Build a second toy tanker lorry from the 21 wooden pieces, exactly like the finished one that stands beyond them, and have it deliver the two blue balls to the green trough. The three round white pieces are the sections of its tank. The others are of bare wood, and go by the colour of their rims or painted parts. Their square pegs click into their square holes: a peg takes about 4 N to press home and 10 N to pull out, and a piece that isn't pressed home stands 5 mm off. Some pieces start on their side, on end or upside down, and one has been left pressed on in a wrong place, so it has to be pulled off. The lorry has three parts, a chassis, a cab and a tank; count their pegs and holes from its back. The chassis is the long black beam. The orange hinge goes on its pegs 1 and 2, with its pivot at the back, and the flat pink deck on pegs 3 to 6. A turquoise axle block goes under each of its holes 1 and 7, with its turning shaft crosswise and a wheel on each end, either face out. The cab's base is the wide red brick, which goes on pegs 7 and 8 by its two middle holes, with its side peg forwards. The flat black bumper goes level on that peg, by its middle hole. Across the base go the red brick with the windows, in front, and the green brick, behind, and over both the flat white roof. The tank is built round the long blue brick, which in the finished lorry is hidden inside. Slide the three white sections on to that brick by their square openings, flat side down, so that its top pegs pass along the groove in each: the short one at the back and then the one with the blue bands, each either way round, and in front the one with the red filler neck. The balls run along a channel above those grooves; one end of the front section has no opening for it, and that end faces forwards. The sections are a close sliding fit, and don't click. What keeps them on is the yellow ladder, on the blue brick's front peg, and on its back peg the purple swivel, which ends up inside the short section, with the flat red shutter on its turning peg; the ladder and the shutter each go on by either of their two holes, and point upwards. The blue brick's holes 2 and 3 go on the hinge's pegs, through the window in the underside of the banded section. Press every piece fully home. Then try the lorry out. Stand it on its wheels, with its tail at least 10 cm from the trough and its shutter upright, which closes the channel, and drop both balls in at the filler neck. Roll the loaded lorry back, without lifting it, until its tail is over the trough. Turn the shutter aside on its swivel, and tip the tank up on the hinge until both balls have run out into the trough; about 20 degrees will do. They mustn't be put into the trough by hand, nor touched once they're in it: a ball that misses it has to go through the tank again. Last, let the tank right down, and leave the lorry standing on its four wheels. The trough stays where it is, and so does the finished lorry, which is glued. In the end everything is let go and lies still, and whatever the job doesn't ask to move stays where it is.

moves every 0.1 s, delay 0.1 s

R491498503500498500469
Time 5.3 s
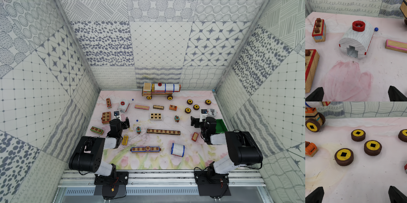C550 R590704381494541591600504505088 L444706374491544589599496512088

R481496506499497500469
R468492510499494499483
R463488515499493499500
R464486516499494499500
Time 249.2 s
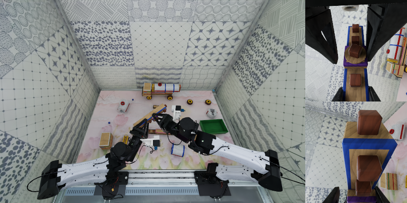C550 R506636337424513564525596510044 L496641334541481589520597512031

R500502493 L499498499
R501503495
R502503497
R503503498
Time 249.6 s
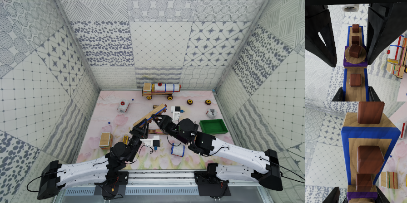C550 R506636336423513563525596511044 L496640334541480589521597512031

R503503498
R503503498
R503503498
R503503498
R503503498
R502504499
R502504500
R501504500 L498501501
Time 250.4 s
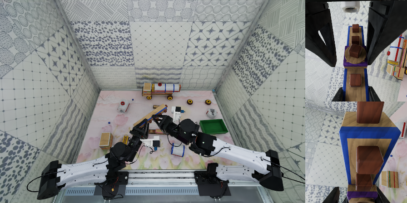C550 R506635335423512563524596511044 L496640334543480588521597512031

R500504501 L498501501
R500504501 L498501501
R500504501 L498501501
R501506501 L498500501
R503507500 L498500501
R504507500 L498499501
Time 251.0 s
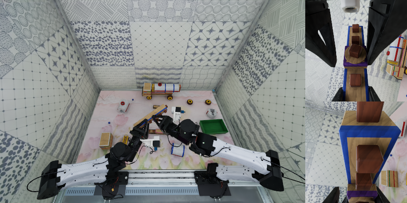C550 R506636335422513562524596510044 L496641334543481588520597511031

R504506501 L498497501
R503504503 L499496501
R503504505 L499495500
R502504505 L499495500
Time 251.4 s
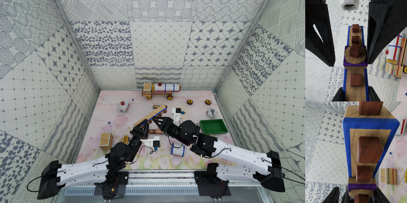C550 R507637334422513561524597510044 L496641334542482589519597511031

R502503505 L499495500
R503503506 L499495500
R503503506 L499495500
R503504505 L499496500
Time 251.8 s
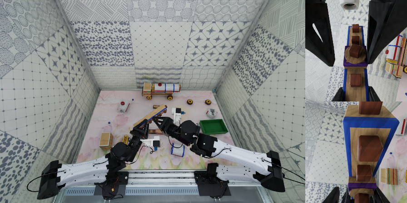C550 R507637334421512561523597511044 L496641334542481589520597511031

R502504505 L500496500
R502504504 L500496500
R502504504 L500496499
R501504503 L500496499
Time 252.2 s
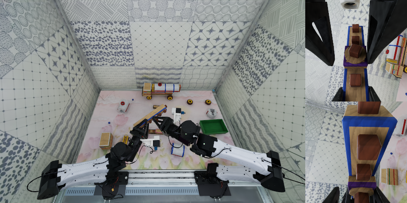C550 R507637334421512561523597511044 L496641334541481589520597511031

R501504502 L500497499
R501504502 L500497499
R501504502 L500497499
R500504502 L500497499
R501504502 L500498500
R500504502
R500504501
R500504501
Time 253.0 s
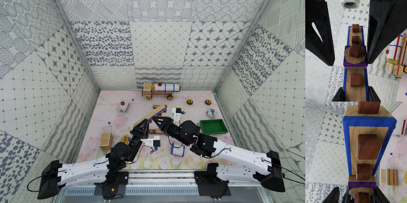C550 R507637334422512561523597511044 L496641335541481589520597511031

R500503501
R500503501
R500503501
R500503500
R499503500
R499503500
R499503500
L500498499
L500498499
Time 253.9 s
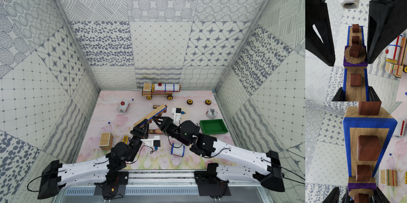C550 R507637334422512562524597510044 L496642335541482589519597511031

L500498499
R501503501 L500498499
R501505503 L500498499
R501506503 L500498499
R500506502 L500498499
R499503500
R498500499
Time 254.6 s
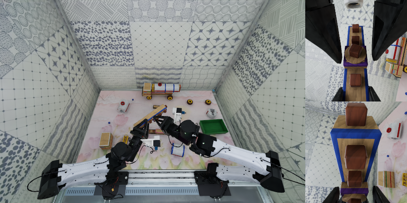C550 R508639336424514563525596509044 L496642335541482589519597511031

R498498497
R497498497 L499498500
R498498497 L499498500
R497498497
R498498498
R498498498
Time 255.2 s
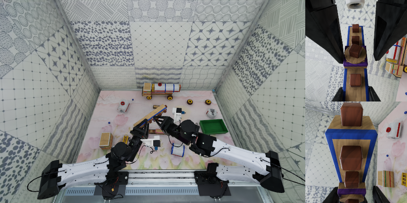C550 R508639336423514562525596510044 L496642335541481589520597511031

R499498499
hold
hold
hold
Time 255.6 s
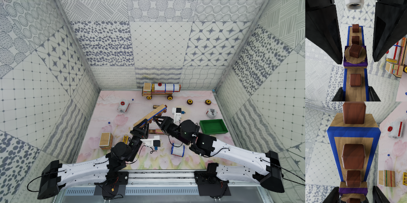C550 R508639336423513562524596510044 L496641335541481589520597511031

hold
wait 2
R500500500500500500460
R500500500500500500460
R500502500500500499470
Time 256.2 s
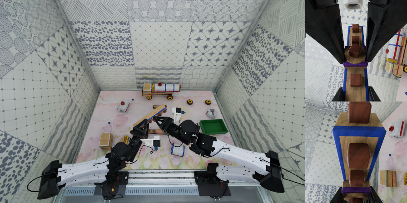C550 R507638336422512562523597511031 L496642335541482589519597511031

R501502500500500499470
R501502500500500499470
R501502500
R501502500
R501502500
R501502500
R500502500
R500502500
R501502500
R500502500
R500502500
R500502500
R500502500
R500502500
R500502500
R499501495500498500490 L488500508499493499490
R497500490499495500490 L476501515497485497490
R496500487499494500490 L470502518496481497490
R496499485499493500490 L464502522495477496490
R496499485499495500490 L459502524495474496490
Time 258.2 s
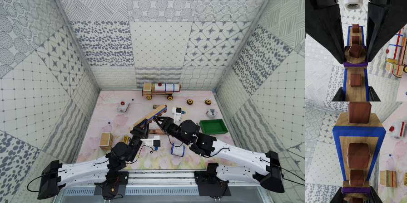C550 R507638336422512562523597511031 L496641335541481589519597511031

R495498483499496500490 L455502526494472495490
R495499482497493498490 L455502525494472495490
R494500481495490497490 L454502524494472495490
R493499480497487499490 L454502524494472496490
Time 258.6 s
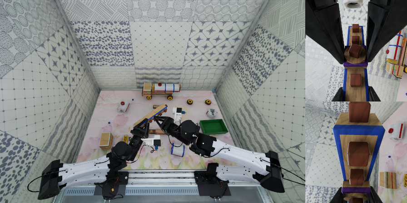C550 R508638336423512563524596511031 L497642335541481589520597511031

R493498479499484501490 L453502524494472496490
R493497479501488503490 L454502523494472496490
R493496480504491504490 L454502523494472496490
R493497479501493502490 L454502523494472496490
